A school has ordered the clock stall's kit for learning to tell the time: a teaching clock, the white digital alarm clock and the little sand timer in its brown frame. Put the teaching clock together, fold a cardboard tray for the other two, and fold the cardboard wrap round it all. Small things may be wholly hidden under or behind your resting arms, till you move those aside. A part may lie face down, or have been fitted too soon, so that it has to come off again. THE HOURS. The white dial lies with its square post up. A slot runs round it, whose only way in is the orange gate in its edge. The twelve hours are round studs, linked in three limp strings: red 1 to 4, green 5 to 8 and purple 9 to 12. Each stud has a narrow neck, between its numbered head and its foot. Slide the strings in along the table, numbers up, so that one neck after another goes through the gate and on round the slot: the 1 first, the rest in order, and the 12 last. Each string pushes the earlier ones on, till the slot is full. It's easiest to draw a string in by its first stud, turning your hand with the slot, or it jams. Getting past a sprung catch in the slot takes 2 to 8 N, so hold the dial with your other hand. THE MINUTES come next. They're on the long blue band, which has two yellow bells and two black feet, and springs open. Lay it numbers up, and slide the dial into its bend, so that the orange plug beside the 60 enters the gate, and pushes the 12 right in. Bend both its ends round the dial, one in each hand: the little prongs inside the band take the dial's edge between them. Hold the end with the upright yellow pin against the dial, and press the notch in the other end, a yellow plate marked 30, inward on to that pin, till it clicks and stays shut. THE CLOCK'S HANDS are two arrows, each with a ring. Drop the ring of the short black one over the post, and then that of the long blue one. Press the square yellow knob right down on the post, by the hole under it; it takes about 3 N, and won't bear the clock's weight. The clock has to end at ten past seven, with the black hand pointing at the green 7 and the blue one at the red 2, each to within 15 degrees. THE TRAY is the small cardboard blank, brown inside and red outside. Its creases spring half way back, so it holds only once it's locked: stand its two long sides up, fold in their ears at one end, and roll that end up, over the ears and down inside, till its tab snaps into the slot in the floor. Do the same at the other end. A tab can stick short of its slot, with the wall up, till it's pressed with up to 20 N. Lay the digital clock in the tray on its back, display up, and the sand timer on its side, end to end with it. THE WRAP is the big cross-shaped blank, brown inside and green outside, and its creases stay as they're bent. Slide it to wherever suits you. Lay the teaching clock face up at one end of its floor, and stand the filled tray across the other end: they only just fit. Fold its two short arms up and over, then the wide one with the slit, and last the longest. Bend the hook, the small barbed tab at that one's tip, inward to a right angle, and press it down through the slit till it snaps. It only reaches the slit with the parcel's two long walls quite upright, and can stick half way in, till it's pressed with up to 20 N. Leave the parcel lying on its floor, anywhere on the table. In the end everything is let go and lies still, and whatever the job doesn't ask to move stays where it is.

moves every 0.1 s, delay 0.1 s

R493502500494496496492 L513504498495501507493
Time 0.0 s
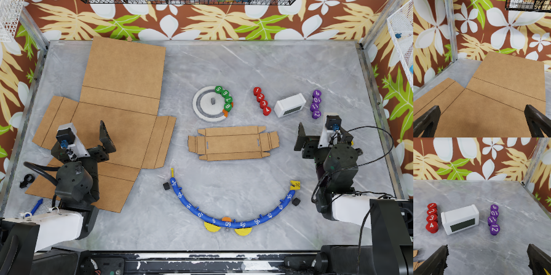C566 R576690344507528596600493495092 L418680336477508597597494524092

R486505500488491493492 L526509495490502513493
R480504500484487490489 L536511493487503519488
R476505499482484489493 L533510493486502522492
R474513496479482488489 L529512493485501524488
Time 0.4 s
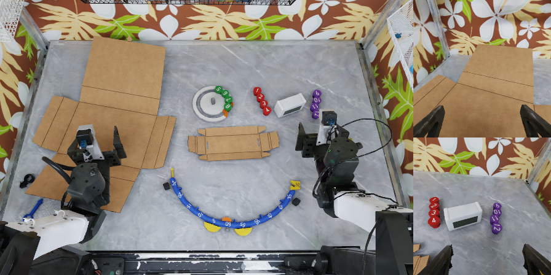C566 R573688345502536593599486503080 L431682335484515598598508515080

R474519493477480488492 L527514492485500525491
R474520491477479489488 L528515492485501526487
R474516491479477490492 L528515491485502526492
R473514490480476491489 L528516492484503526488
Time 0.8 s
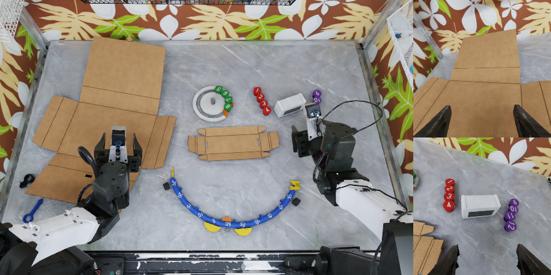C566 R566692346491554584594477524065 L443686332486524596595531506064

R472514490481475492492 L528517491484503526491
R471517489482474494489 L528518491484504526487
R471518488482473495492 L527519490484506526492
R471517488483472496489 L527519489485507526488
